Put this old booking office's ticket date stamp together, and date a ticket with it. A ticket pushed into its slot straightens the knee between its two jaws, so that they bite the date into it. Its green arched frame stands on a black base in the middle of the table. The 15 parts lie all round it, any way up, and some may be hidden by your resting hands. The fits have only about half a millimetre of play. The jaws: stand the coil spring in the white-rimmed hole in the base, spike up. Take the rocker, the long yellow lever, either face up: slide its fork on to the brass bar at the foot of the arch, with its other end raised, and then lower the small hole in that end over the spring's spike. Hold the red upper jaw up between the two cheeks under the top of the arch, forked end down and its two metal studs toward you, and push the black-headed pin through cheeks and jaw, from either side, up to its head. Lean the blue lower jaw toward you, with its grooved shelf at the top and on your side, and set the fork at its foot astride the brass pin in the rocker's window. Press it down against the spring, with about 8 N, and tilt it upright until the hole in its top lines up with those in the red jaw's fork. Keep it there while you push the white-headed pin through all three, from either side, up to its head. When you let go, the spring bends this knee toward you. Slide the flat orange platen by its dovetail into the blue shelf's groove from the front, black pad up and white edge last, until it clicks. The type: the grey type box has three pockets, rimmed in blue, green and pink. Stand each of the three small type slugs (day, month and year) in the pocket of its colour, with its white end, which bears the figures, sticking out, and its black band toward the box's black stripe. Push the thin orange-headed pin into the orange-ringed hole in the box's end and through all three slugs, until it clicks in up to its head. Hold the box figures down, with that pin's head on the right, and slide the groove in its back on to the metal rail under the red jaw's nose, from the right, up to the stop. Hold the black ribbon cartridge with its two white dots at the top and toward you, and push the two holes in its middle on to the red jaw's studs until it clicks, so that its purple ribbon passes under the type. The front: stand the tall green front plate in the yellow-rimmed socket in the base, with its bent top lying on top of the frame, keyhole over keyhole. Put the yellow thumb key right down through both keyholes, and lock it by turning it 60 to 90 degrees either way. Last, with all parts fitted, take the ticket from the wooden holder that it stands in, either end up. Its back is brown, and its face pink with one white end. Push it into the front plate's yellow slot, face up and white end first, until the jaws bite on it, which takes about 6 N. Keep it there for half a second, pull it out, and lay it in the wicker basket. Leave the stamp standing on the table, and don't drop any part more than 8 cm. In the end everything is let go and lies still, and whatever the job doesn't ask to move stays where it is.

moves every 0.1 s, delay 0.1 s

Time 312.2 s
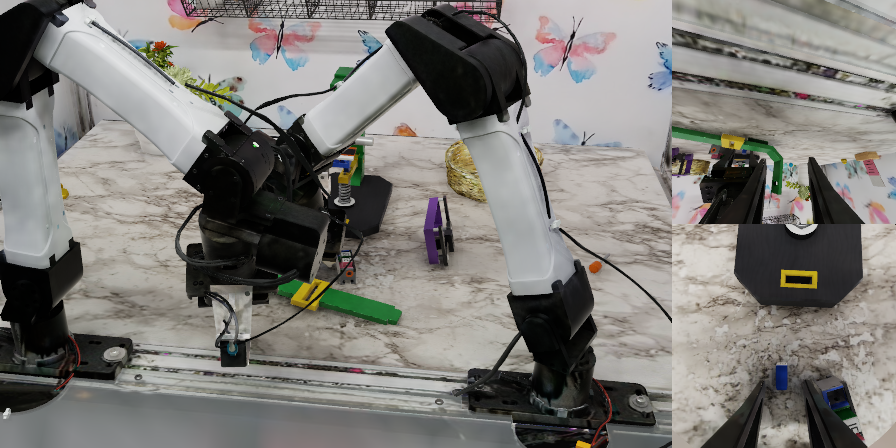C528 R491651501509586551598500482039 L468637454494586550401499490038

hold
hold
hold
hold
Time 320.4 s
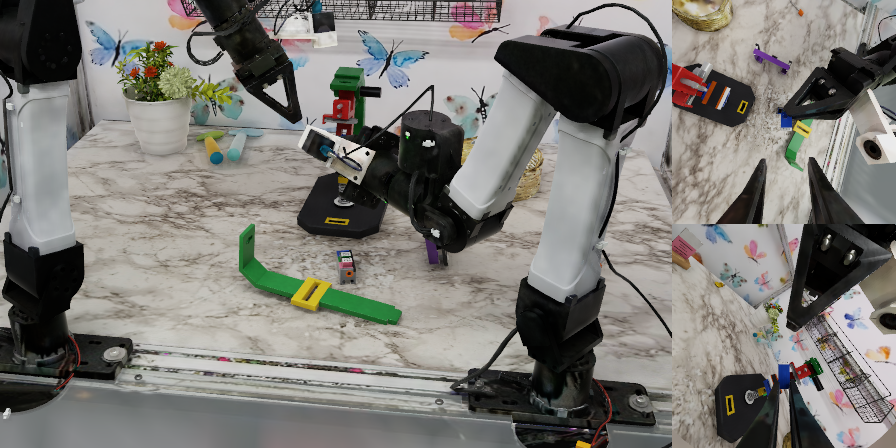C528 R497604503441495580545416529010 L485595503551586492519480404038

L511504501499500496500
L508502501499500496500
L506502501499500497500
L505502501499500497500
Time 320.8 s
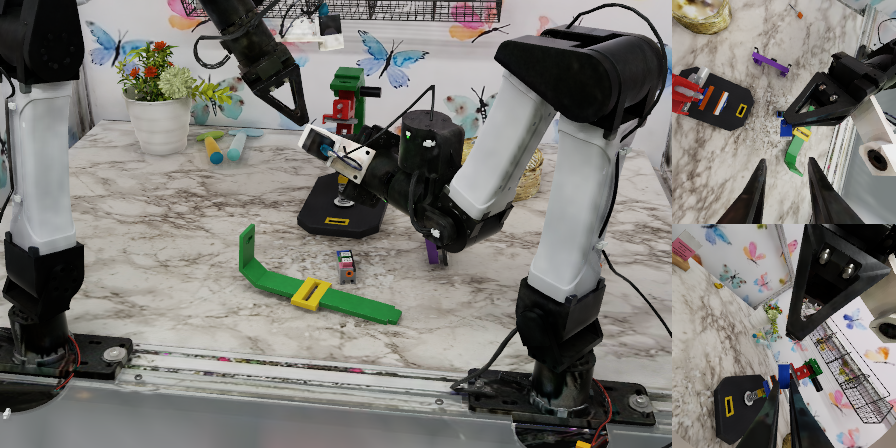C528 R497603503440495580546416528010 L487596503552585492519480404038

L505502500498500497500
L505502501498500497500
L505501500
L503500500
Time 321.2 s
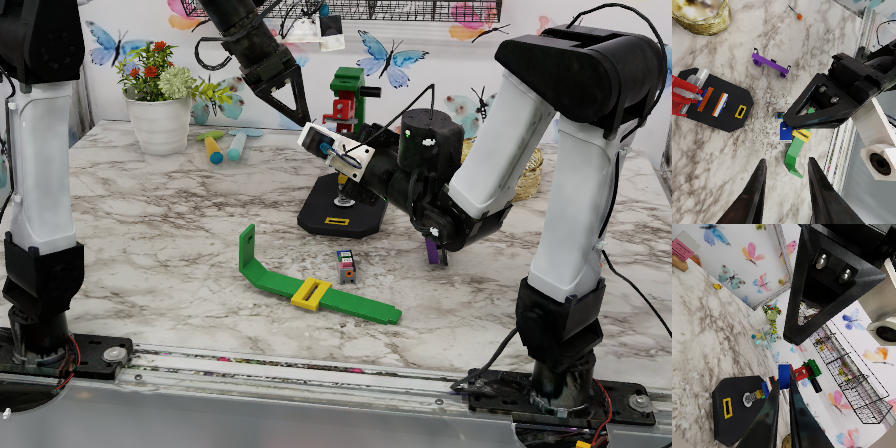C528 R497603503440494580546416528010 L488596503553585492518479404038

hold
R500502500
R501502500
hold
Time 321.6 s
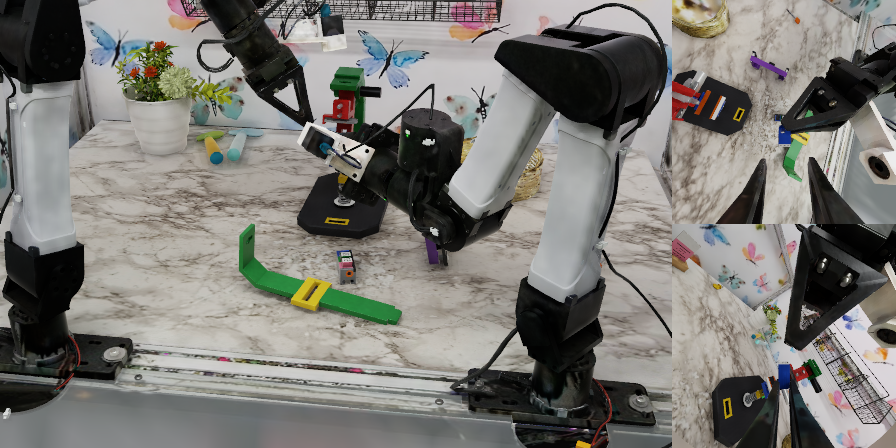C528 R497603503440494580546416528010 L489596503554584491518478404038

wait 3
L501502500501502501500
L503504500502503502500
L505507500501502502500
L506508500
L506507500
L505507500
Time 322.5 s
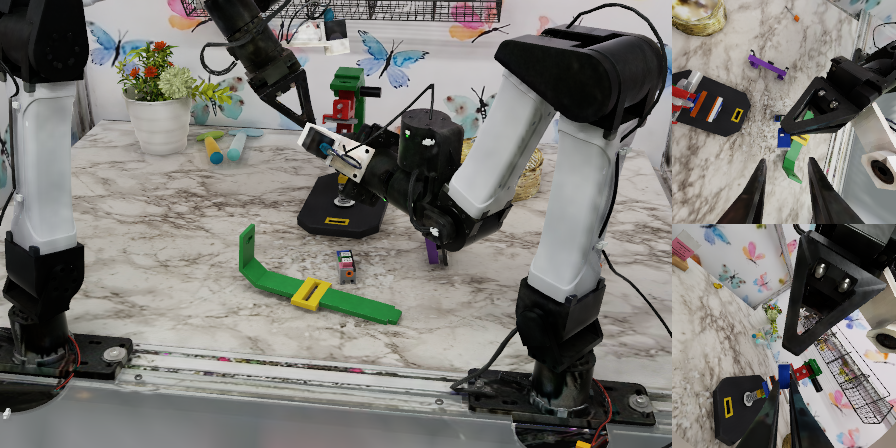C528 R497603503440495580546416528010 L490598503553584490517477404038

L505509500
L505508501
L505507501
L505506502
